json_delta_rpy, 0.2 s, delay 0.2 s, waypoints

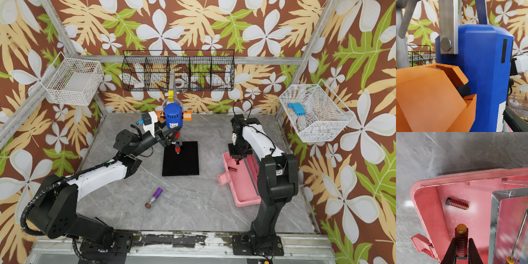R 340 -249 108, 0 -1 -100, 7 -100 1, 13. L 350 30 352, 50 -82 29, -85 -52 -2, 62. Camera -127 -66 871, 64 1 -77, 2 -100 0

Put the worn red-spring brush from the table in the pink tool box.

{"right": {"position": {"x": -13.6, "y": 0.7, "z": -38.5}, "rotation": {"roll": 0.3, "pitch": 0.1, "yaw": 0.0}, "grip": 0.11}, "left": {"position": {"x": -0.7, "y": -0.4, "z": 0.2}, "rotation": {"roll": 0.1, "pitch": -0.5, "yaw": -0.2}, "grip": 0.53}}
